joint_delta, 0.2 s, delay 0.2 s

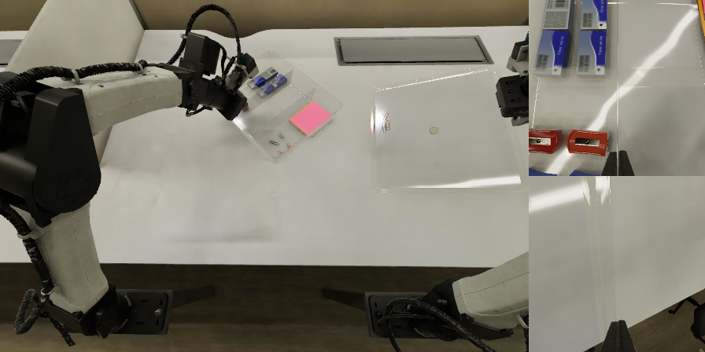R joints -16 109 107 -81 22 -8, 346 -477 185, -2 -39 -92, -15 -91 39, 1. L joints -20 127 93 -18 18 22, 505 68 49, 43 -49 -76, -75 -66 0, 2. Camera 64 -2 552, 41 2 -91, 1 -100 -2

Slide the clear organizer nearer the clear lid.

R502497537495526519499 L515440437463592600498
